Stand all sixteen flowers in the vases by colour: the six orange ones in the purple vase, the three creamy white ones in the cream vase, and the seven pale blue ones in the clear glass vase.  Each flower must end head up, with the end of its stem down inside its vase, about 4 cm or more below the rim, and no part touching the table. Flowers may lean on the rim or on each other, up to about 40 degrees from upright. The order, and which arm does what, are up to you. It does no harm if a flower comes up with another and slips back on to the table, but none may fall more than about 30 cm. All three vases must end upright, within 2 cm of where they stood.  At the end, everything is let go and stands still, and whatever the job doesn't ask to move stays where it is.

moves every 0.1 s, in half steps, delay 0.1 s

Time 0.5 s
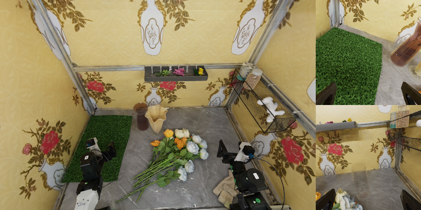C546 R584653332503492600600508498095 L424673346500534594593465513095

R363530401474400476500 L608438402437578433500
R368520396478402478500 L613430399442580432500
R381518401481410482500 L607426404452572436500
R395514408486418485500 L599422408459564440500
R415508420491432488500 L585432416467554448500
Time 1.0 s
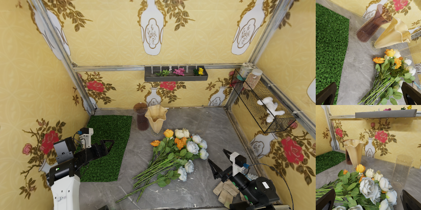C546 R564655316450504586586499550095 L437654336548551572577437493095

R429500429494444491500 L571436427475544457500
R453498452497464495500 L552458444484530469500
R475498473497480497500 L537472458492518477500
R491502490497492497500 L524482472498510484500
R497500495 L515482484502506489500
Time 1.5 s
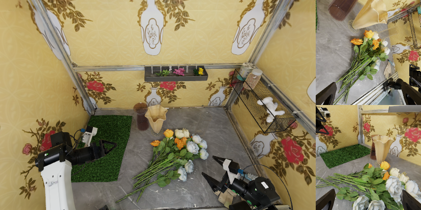C546 R554655306428509569569499572095 L446647327570549553563423489095

R499496494 L512482489502504491500
R499494494 L509484494502504493500
R499494494 L509482494504502493500
R499494496 L507482496504502493500
R499494496 L507482496504502493500
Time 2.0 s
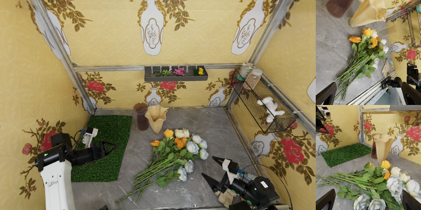C546 R553656306427510568568499573095 L447647326571549551561422490095

R499494496 L507482496504502493500
R499494496 L507482496504502493500
R499494496 L507482496504502493500
R499494496 L505484497503502495500
R499494496 L503488497
R499494496 L501494498
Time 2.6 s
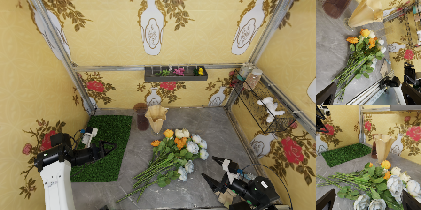C546 R553656306427510568568499573095 L448645325572546552559420488095

R499494496
R500494498
R500496498
R500496498
R500496498
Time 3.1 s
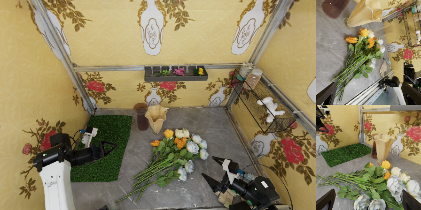C546 R553655306427510568568499573095 L448644325572546551559420488095

R500496498
R499496496
R499496496
R500496498
R500496498
R487500505490512500500
R474506512478526501500
R458514531458552504500
R470520565445590503500
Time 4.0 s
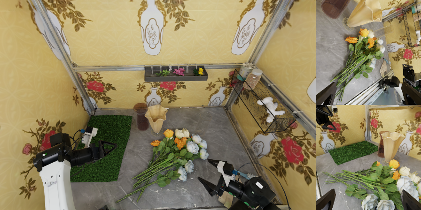C546 R546657302423516562563503578095 L448644325573546551559420488095

R481522591437618503500
R478516596436632507500
R477512586439632511500
R489514575444628516500
R489520558445618518492
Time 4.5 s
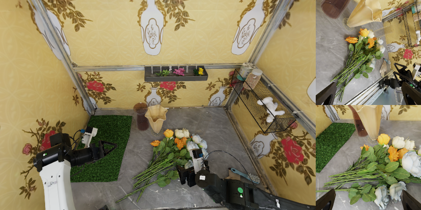C546 R529663313465554577594519529095 L448644325573546551559420488095

R482528545442612514492
R480548538436606509475
R480562527431602504479
R481570515426596501470
R479572507424594500480
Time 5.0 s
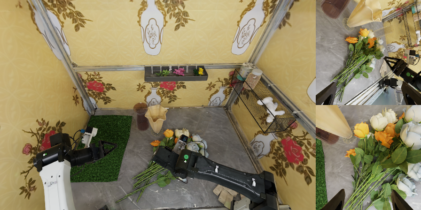C546 R513668328505580560587526459062 L448644325573546551559420488095

R489572497430584507474
R497572486435574514483
R517572477447554502489
R516572480457536494500
R522582482467522483500
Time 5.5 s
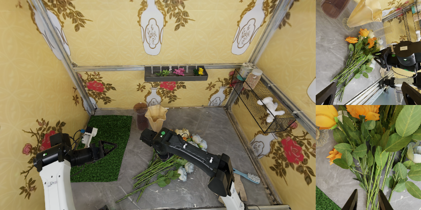C546 R505682335513597523557511419030 L448644325573546551559420488095

R531590484472514476500
R538580487480510478500
R541574490488510482500
R533550492493508487500
R524526496496506491500
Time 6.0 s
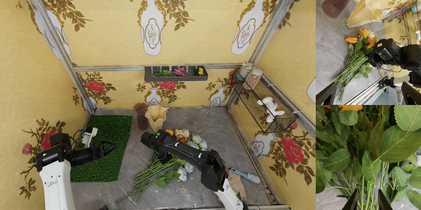C546 R508697334521597509552497414029 L448644325573546551559420488095

R516506498499504494500
R519504495496504493500
R521504493496504491500
R523502492496504491500
R525502492496504491500
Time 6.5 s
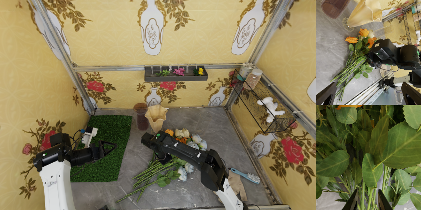C546 R507699334520597510551498414029 L448644325573546551559420488095

R525502492496504491500
R525502492495504489500
R525502492495504489500
R524502490495504489500
R524502490495504489500
R524502490495504489500
R525502492495502489500
R525502492495502489500
R524502490495502489500
R525502492495502489500
R525502492495502489500
R525502492495502489500
R525502492495502489500
R525502492495502489500
R521504493496502491500
R515504494496502493500
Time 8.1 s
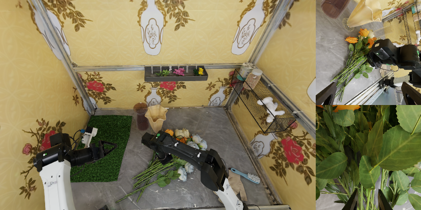C546 R509699334522597508550496414029 L448644325573546551559420488095

R512504497
R508504498
R506504499
R504504499
R504504499
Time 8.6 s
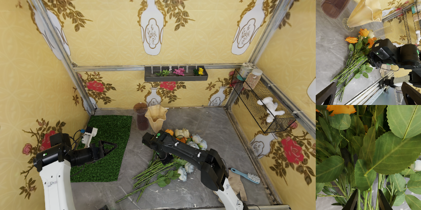C546 R510699334523597507550494413029 L448644325573546551559420488095

R504504499
R506516501
R511526502501502496500
R511534503
R506532509
R501530512
R499528515507500502500
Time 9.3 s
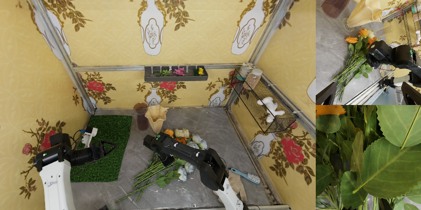C546 R513704332527596504549490413029 L448644325573546551559420488095

R495518514507498502500
R495508514507498502500
R495504512507498502471
R496502509504498501471
R498502509504498501490
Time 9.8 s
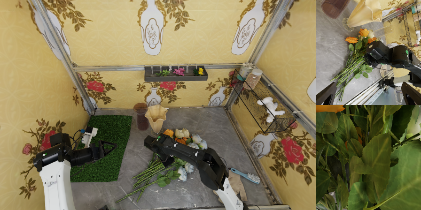C546 R512706333526596505548492413006 L448644325573546551559420488095

R499502506
R499502506
R499502506
R499502506
R504472507507496494500
R509442510507494488500
R513404513518492488500
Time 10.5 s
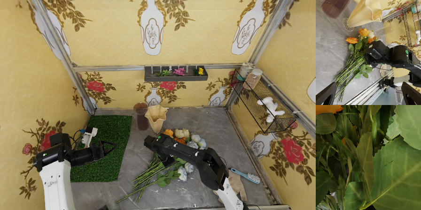C546 R512705334526596506548493412001 L448644325573546551559420488095

R517380512524490488500
R530372505536486485500
R530350503549482488500
R531316507571476487500
R537298516588472481500
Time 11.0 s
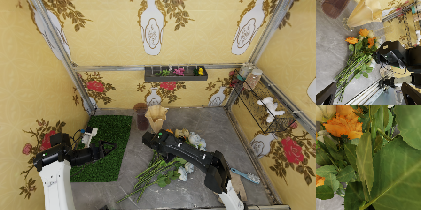C546 R514686337531591526554506416001 L448644325573546551559420488095

R551308523584472472500
R563326530574472464500
R572344536553468454500
R579350537538462445500
R589338536534468444500
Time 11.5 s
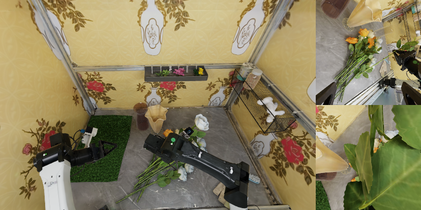C546 R521655339532567567572529437001 L448644325573546551559420488095

R597324536534474446500
R604314539533484451500
R606312540530490454500
R612320545525492457500
R617334548517492459500
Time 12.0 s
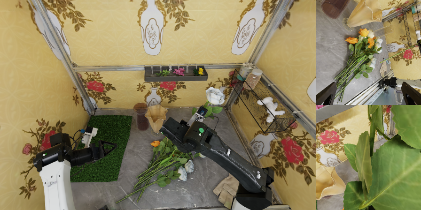C546 R539626347539545581585516450001 L448644325573546551559420488095

R616344556532472463500
R611344566548448470500
R604338572564426476500
R584308593580408483500
R562318629580404481500
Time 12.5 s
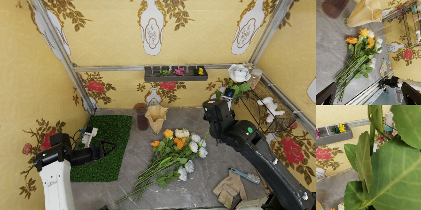C546 R567609356536530588592503461001 L448644325573546551559420488095

R536328648578402475500
R472366647560414475500
R424412636538428478500
R411434600527446485500
R437436565523466492500
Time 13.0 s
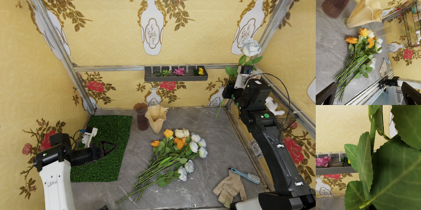C546 R581598386504509599600500496001 L448644325573546551559420488095

R461430524526478496500
R473428500525484500500
R479436489523488501500
R481438490523490501500
R481436490523490501500
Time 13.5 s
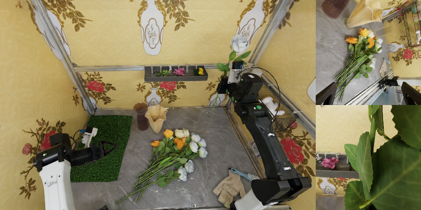C546 R577598393496508600600497504001 L448644325573546551559420488095

R483436490523490501500
R483436490523490501500
R483438490523490501500
R483438490523490503499
R483438490523492503499
R483438490523492503499
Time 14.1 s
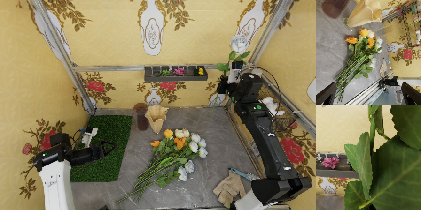C546 R576598393495508600600497505001 L448644325573546551559420488095

R485438489521492503499
R485438489521492503499
R485438489521492501499
R485440489521492501499
R486442491521492501499
R486444491521492501499
R484444492521492501499
R484444492521492501499
R484444492521492501499
R486444491521492501499
R486444491521492501499
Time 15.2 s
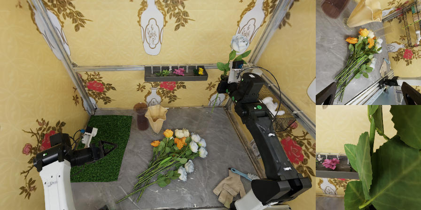C546 R576597392495507600600497505001 L448644325573546551559420488095

R487448491519494502499
R487450491517494502499
R489450490517494502499
R490450492517494502499
R490454492517494502499
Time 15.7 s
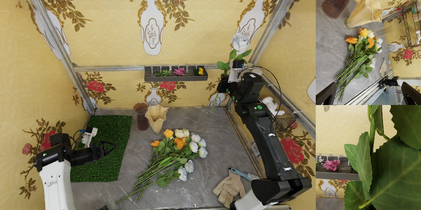C546 R576596392495506600600497505001 L448644325573546551559420488095

R490456492517494502499
R490458492515494503499
R488458493515494503499
R487486499517494502499
R486510503517494502499
R484552512519494502499
R484562512523494501499
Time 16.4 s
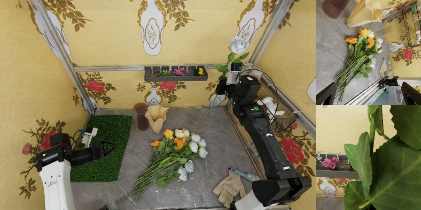C546 R576603394495507600600497506001 L448644325573546551559420488095

R485544508525494502499
R488518503528494504499
R491498498528494506499
R493504496526494506499
R494522493520494505499
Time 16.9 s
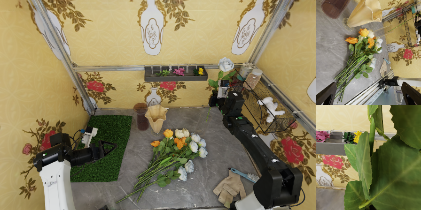C546 R576627398495511599600497506001 L448644325573546551559420488095

R494534491516494506499
R496544491514494507499
R498552490514496509499
R499552494514496509499
R498550499513496509499
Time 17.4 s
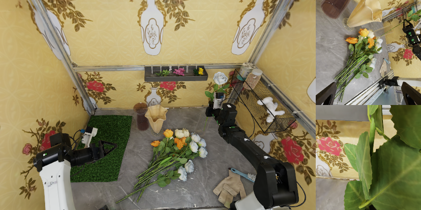C546 R576648396494515599600497507001 L448644325573546551559420488095

R497542503510496508499
R497538505510496508499
R495514503510496506523
R495494503512496505523
R495476503514496507516
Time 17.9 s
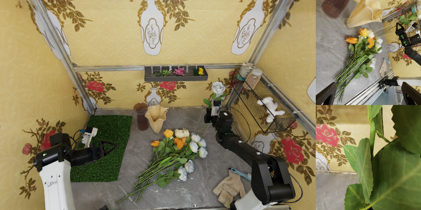C546 R576660396494517598600498507015 L448644325573546551559420488095

R495474503514496507500
R495480503512496505500
R495482503510496506500
R498480474507496504500
R501474446507496504500
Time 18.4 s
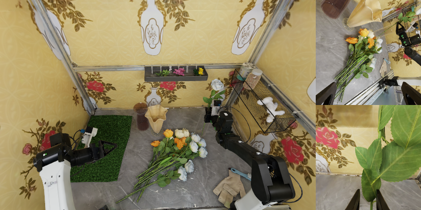C546 R576659396494515599600499507024 L448644325573546551559420488095

R502462407510496506500
R503436384514496505500
R483440381504504509500
R465460387491512513500
R425502403462530522500
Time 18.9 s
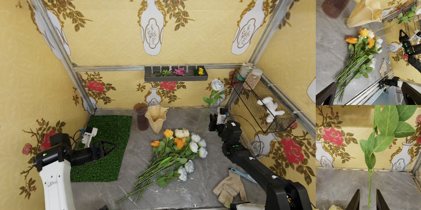C546 R576654377494514599600500506024 L448644325573546551559420488095

R407542411437550528500
R401564421417568530500
R413568420412582529500
R428588415407590524500
R434602399404592521500
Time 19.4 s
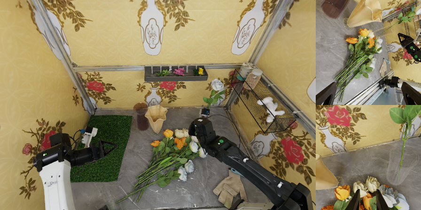C546 R546655364507552585597516482024 L448644325573546551559420488095

R434608388404590519500
R428604382406588519500
R422604375412578529495
R420602373419570538495
R424592381425564541495
